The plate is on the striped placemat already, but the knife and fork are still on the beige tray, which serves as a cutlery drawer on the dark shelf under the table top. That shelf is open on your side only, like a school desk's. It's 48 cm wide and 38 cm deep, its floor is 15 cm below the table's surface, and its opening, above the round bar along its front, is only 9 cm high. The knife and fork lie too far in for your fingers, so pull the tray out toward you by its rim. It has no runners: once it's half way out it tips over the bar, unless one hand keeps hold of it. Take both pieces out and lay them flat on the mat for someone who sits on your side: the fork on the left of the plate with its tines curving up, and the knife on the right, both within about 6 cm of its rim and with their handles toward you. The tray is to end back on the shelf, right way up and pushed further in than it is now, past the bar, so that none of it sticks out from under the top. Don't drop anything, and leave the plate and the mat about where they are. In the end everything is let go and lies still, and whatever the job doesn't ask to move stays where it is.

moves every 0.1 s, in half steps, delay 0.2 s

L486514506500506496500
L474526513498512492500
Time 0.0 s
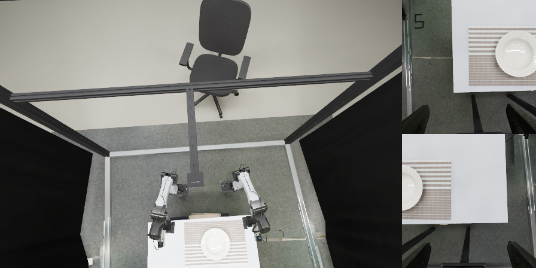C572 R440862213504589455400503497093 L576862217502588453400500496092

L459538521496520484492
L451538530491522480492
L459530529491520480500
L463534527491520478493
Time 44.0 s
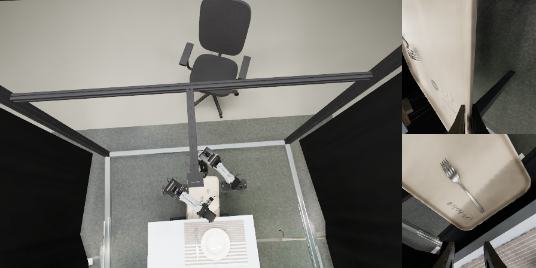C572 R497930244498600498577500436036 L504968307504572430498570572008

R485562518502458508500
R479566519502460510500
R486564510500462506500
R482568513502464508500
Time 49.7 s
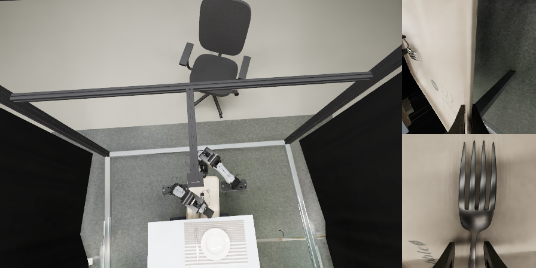C572 R495969246496600497599503487036 L504968307504572431499570572008

R496504498502502502494
R498504498502502502494
R498504498502502502488
R498504498500502500488
R496504498500502500488
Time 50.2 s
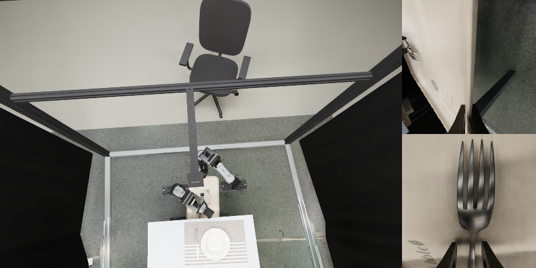C572 R495969246497600497599503487026 L504968307504572431499570572008

R492504500502502502488
R490504502502502504490
R492504502502502504493
R492504502502502502495
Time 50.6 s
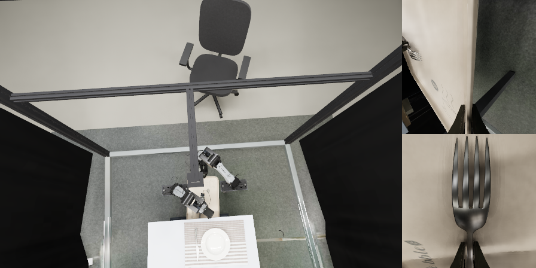C572 R496969245497600496599502487007 L504968307504572430498570572009

R494502500502502502495
R492504502502502502495
R494504502502502502504
R492502502
R492502502
R492504502
R494504500
R492504502
R492504502
R492502502
R492504502
R492504502
R492504502
R492502502
R492488508
R492474514
R495456522502512502500
R501440526500522498500
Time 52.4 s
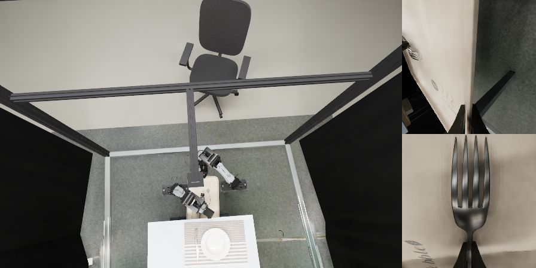C572 R494969246495600497599504487007 L504968307503572430497570571009

R513442524496536494500
R513452524496548494500
R507462526498558496500
R503462528498562496500
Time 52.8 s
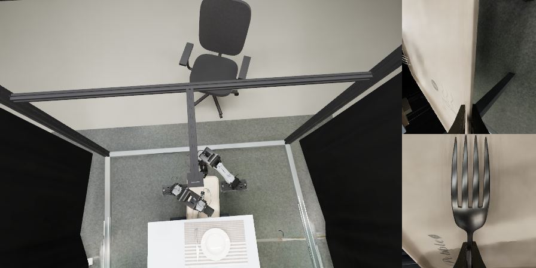C572 R494962249494600498597505478007 L503968307503571430496570571009

R509448522498562496500
R513434518498564496500
R524418505498556492500
R540406493496546488500
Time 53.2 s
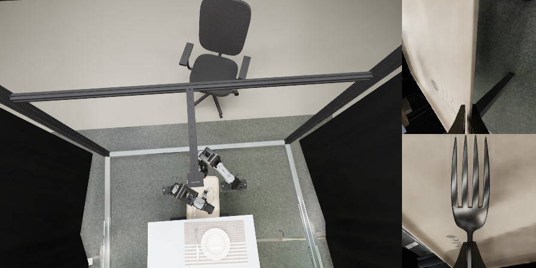C572 R492956254491600499588508453007 L503968307503571430496570571009

R546398489494540486500
R540422491496530486500
R534422495496530486500
R524414499500530488500
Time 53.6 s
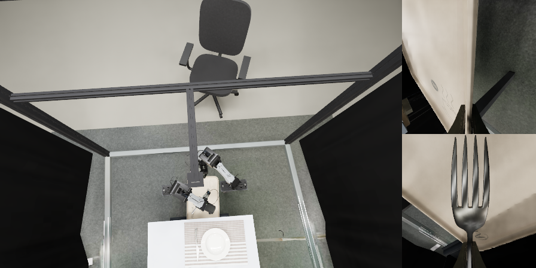C572 R493942253490600499575507434007 L504968307504572431498570572009

R526402499498532486500
R538408493497540476500 L500500490
R540420491499550474500 L499500478
R542438491503554472500 L503498458
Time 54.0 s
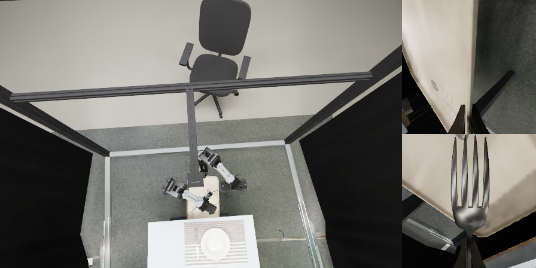C572 R494931253492600499566505425007 L504968307504572431498570572009

R546448487505556470500 L504492438
R548456485507554468500 L503488418494498500500
R550460484507552468500 L503486408492500500500
R546462487507542470500 L500486420490504500500
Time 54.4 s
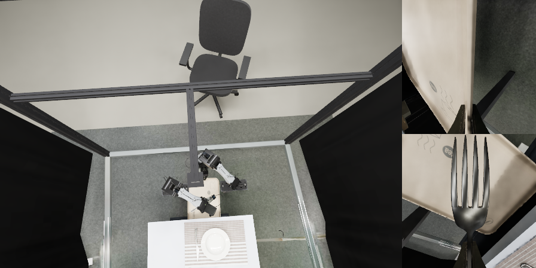C572 R498926252501600501547501411007 L505969301505574433496567574009

R548464485507538470500 L499484416488506498500
R549464480507538470500 L499482412488508498500
R547464481505536472500 L499482414488508498500
R547464479507538470500 L501480408486508496500
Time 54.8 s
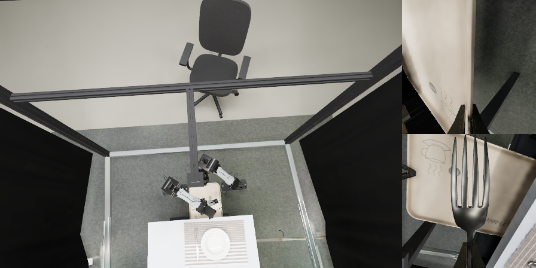C572 R502925249511599502529499404007 L505969289506575434493567574009

R549464476509538470500 L501480404486508496500
R545464481509536472500 L503480410484508495500
R545464481509536472500 L505480408482510495500
R547462477511538470500 L507480406482512493500
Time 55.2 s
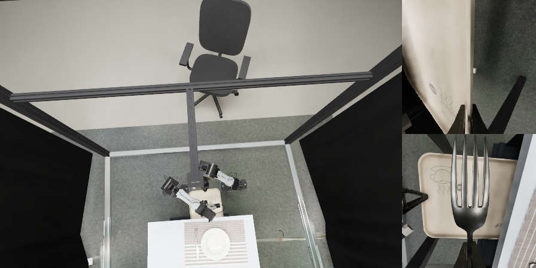C572 R506924246521598502513499401007 L505969276507575434490566574009

R541462477511534472500 L509478412482510491500
R541462477513534472500 L511478408480510489500
R545460475513534470500 L511480406476510489500
R541460477513532472500 L513480412476510487500
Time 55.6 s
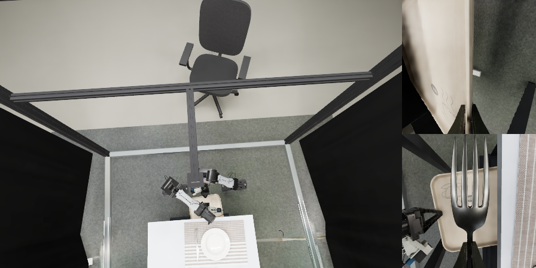C572 R510922243530595501498501400007 L505968266505574433489568573008

R539460475515532472500 L517478409473510483500
R541458471515534470500 L521478403473510481500
R539460473515532472500 L523480411473510479500
R539458475517532471500 L531482411473510475500
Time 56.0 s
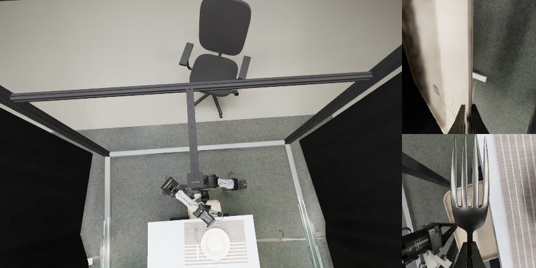C572 R515920238541591499482507402007 L503968252502570429486571569008

R539456471519532469500 L533486409473508473500
R535458473517528471500 L537490419475506471500
R535452469519532469500 L546496427479506467500
R539446463521534465500 L546500431481504469500
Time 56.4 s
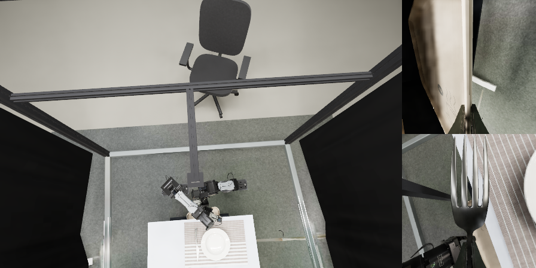C572 R518918234551586497468515407007 L502966238499564423485576563008

R539442457525538461500 L544500435483502471500
R537440457527538459500 L544500443483502469500
R535436457529536459500 L538500449485502470500
R531434459531534459500 L536502451485500472500
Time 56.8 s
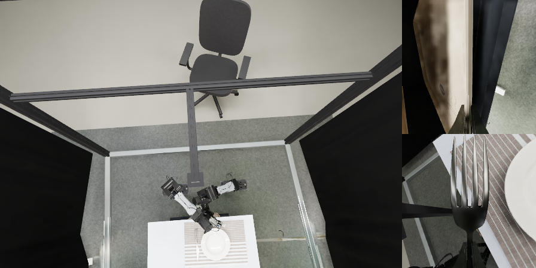C572 R522913227563578492455528415007 L503967228498562421487578561008

R527432457533534459500 L533508459485498476500
R527426455533532457500 L527512467485496478500
R523422455535530455500 L521514473487496480500
R519420455535528453500 L519512473488496484500
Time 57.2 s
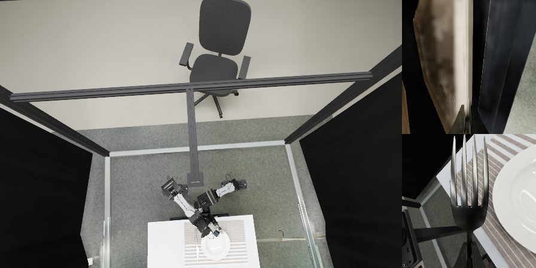C572 R525907219574566488447546429007 L505969223499561421492579561008

R513418458537524453500 L521508479488494484500
R509420462539522455500 L524504485490494484500
R503418462539518455500 L522500485490494484500
R501414462539516453500 L524500485490494484500
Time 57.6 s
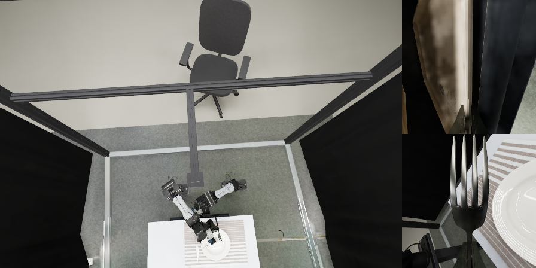C572 R526899211584552483448566445007 L505971222499560420493580560008

R493410462539512453500 L522500485490494484500
R489410466541510453500 L522500487490494484500
R483408471543506453500 L522500487490494484500
R477406473545502455500 L522500487490494484500
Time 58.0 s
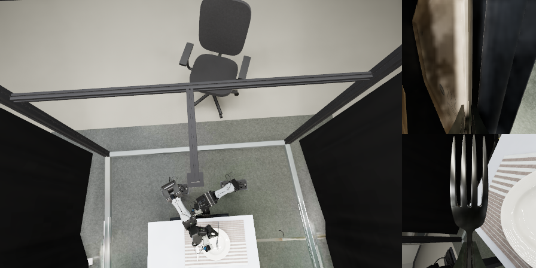C572 R524889203591535479460583461007 L505971222499560420493580560008

R467408477547498455500 L522500485490494484500
R463406481545496457500 L522500485490494484500
R476428495535492469500 L520498487492494488500
R476440501535488475500 L520498487492494490500
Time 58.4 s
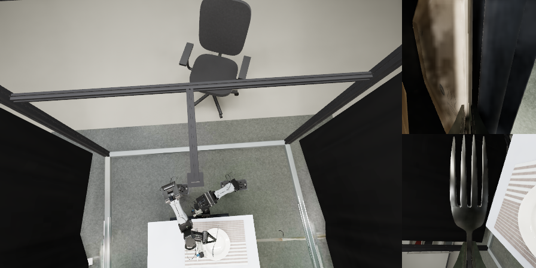C572 R518878196596516478479595478007 L505971222500559419495581559008

R474440501529488475500 L518498487492494490500
R468438497525488477500 L520498487492494490500
R474446501523488481500 L518498487492492490500
R484468500520488487500 L520498487492492490500
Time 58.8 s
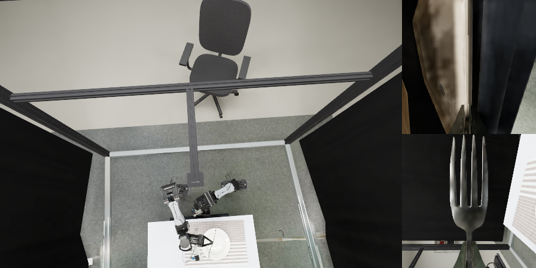C572 R513872195598507481491599491007 L505971222500559419495581559008

R490480498514490490500 L518498487492494490500
R494488496510492494500 L518498487492494490500
R494492496508494496500 L520498487492494490500
R494494496506494496500 L518498487492492490500
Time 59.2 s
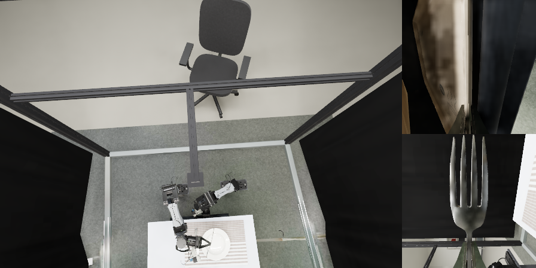C572 R510871194599503484497600499007 L505971222500559419495581559008

R492494494502494494500 L520498487492492490500
R492496494504494496500 L518498487492494490500
R494496498506496498500 L518498487492494490500
R498492502 L520498487492494490500
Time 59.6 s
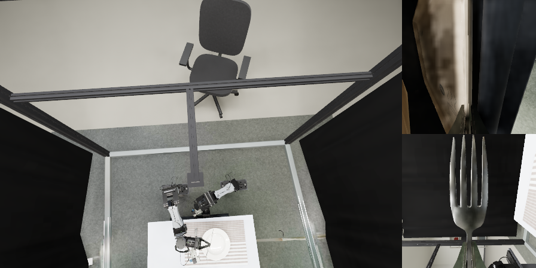C572 R509872192599502486499600501007 L505971222500559419495581559008

R498486504 L518498487492492490500
R498486504 L520498487492492490500
R498486504 L518498487492492490500
R498486504 L518498487492494490500
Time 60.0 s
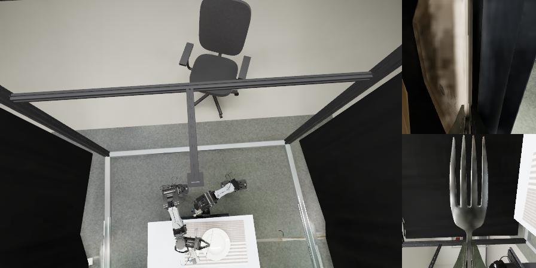C572 R509873192599502486499600502007 L505971222500559419495581559008

R498486504 L518498487492494490500
R498486502 L518498487492494490500
R498486502 L520498487492492490500
R500488500 L518498487492492490500
R500488500 L518498487492492490500
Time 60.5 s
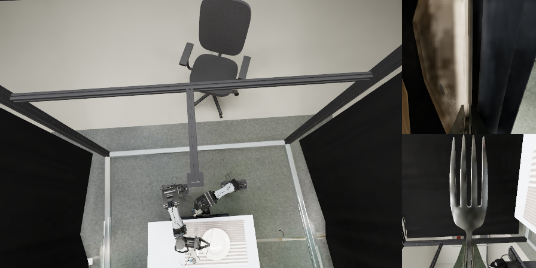C572 R509873193599502487499600504007 L505971222500559419495581559008

R500488500 L518498487492494490500
R500488500 L518498487492494490500
R500488500 L520498487492494490500
R500488500 L518498487492492492500
R500488500 L518498487492492490500
R500488500 L518498487492494490500
R500488500 L518498487492494490500
R500490500 L518498487492494490500
R500492500 L520498487492492492500
R500492500 L518498487492492492500
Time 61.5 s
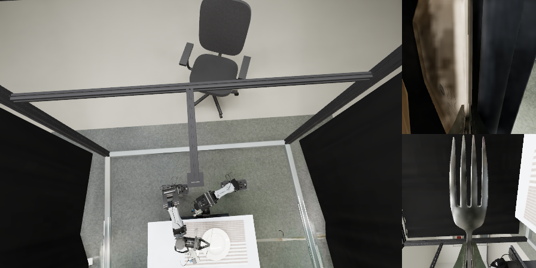C572 R509872192599501487499600504007 L505971222500559419495581559008

R500494500 L518498487492494490500
R500494502 L518498487492494490500
R500496502 L520498487492494490500
R500496502 L518498487492492492500
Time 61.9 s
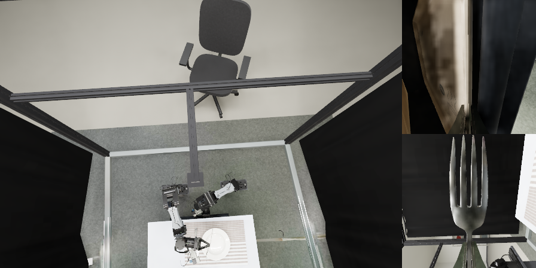C572 R509872192599501487499600503007 L505971222500559419495581559008

R500496502 L526498487492496492500
R500496502 L534498485492498492500
R500496502 L538498485492498490500
R500496502 L542498485494498488500
R500496502 L542496487494498488500
L542496487494498488500
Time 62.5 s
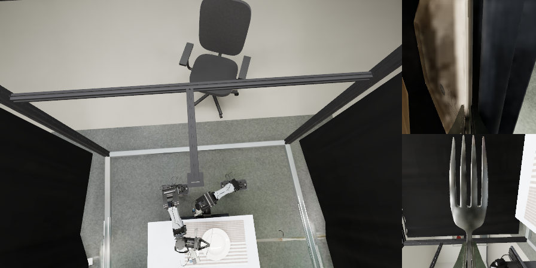C572 R509872192599501487499600503007 L507971221498558419496581558008

L540496487494498488500
L534496489494496490500
L528494489494494490500
L526494489494492490500
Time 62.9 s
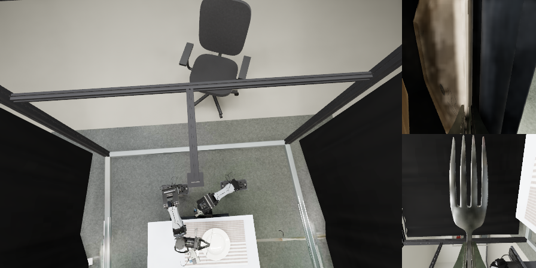C572 R509871192599501487499600502007 L509972221496558419498581558008

L524494489494492490500
L524494489494492492500
L524494489494492492500
L524494489494492492500
L524494489494492492500
L524494493494492490514
L524492497494492490506
L522486513496494492500
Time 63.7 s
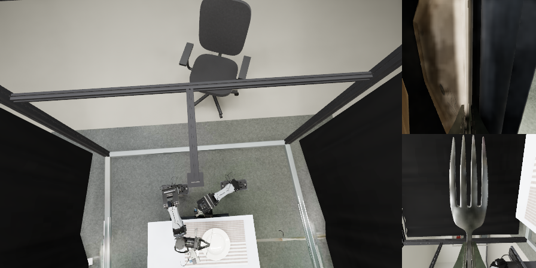C572 R509871192599501487499600502007 L510971220497558418498582558012

L517484531498498494500
L515470542496496496500
L510464552
L510454558498494504500
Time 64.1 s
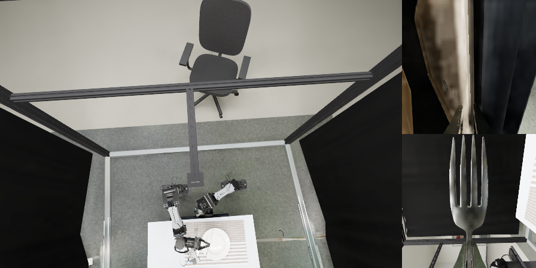C572 R509871192599501487499600502007 L511970222499557418499582557014

L510448560500492512500
L512434562509486528508
L512426564515482540508
L508422564520478551510
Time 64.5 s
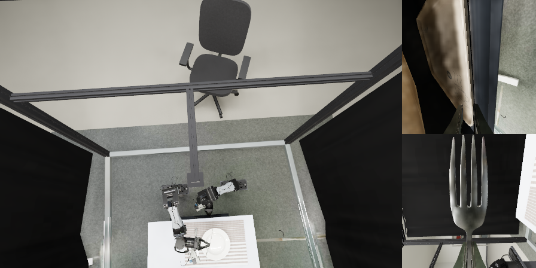C572 R509871192599501487499600502007 L513963234501560420502580560017

L502428566526480557506
L508432558530480557509
L511432548532482555507
L513430532534482553508
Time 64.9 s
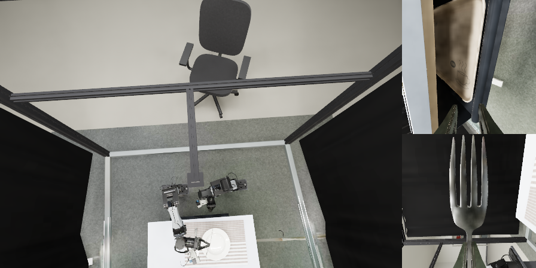C572 R509871192599501487499600502007 L514949242494566425482574565028

L517430521536486549505
L518430511535488547507
L516432511535490545505
L506434506535494545506
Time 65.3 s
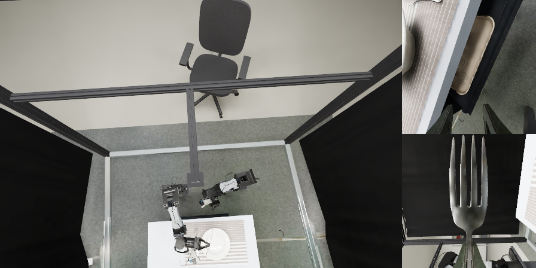C572 R509871192599501487499600502007 L517932245481573434454552571040

L492426500536496549500
L486426494534498549505
L484430495533502547500
L482438491533504547500
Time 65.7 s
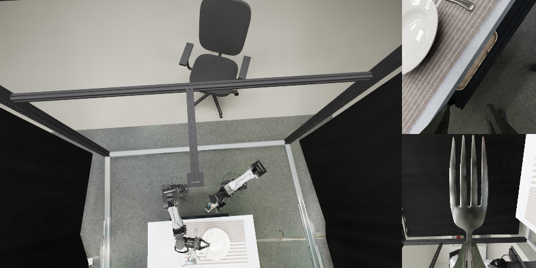C572 R509871192599501487499600502007 L522920242470576443435528571047

L478440487534506549500
L474446487532508549500
L472448485532508551500
L472456485534508551500
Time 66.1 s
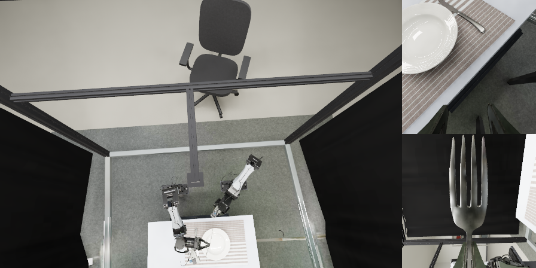C572 R509871192599501487499600502007 L523909236457574449425502567048

L471454483532508551500
L471454481532506553500
L473448479532504555500
L475448477532502555500
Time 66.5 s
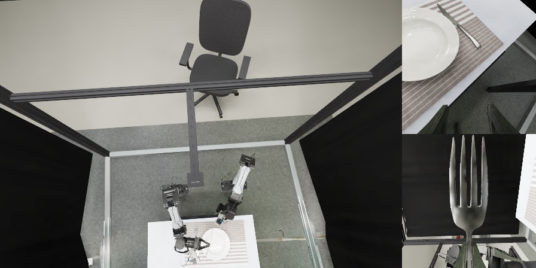C572 R509871192599501487499600502007 L523904230442570458425476562048

L475446477532500557500
L475444475530498557500
L477442473530498557500
L479442473532496555500
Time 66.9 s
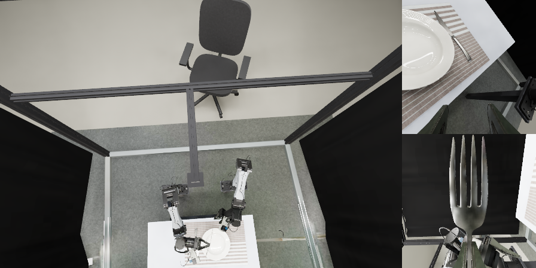C572 R509871192599501487499600502007 L522898224428560464431449552048

L483444473532496555500
L485444470534496557500
L487446470536496557500
L487446470538496557500
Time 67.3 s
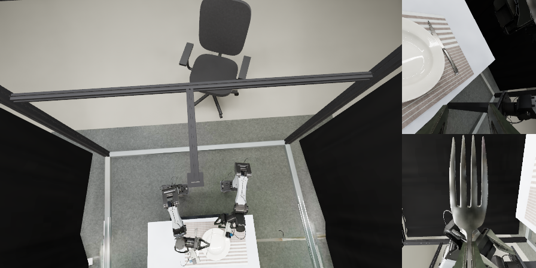C572 R509871192599501487499600502007 L521891218419547465442431542048

L489446472540496555500
L491448472542496555500
L493450472546496555500
L493458474552496554500
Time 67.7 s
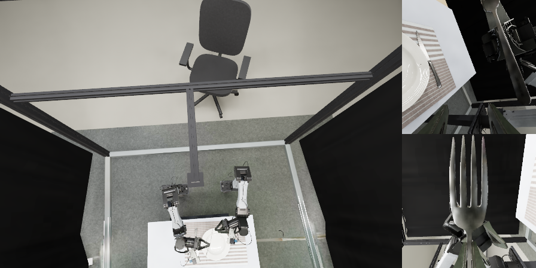C572 R509871192599501487499600502007 L520882209411526463461413531048

L495474476560498554500
L497488476566498554500
L499496472570498554500
L500514484563500538500
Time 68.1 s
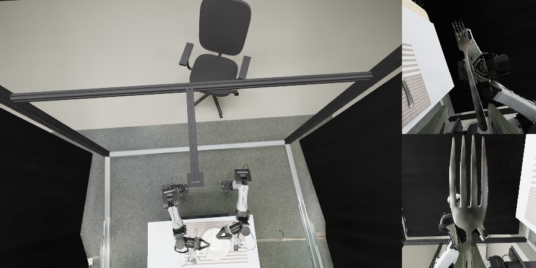C572 R509871192599501487499600502007 L520869201408505461484404525048

L500530496555502524500
L500532502536504511500
L498528504522504505500
L498528504516504503500
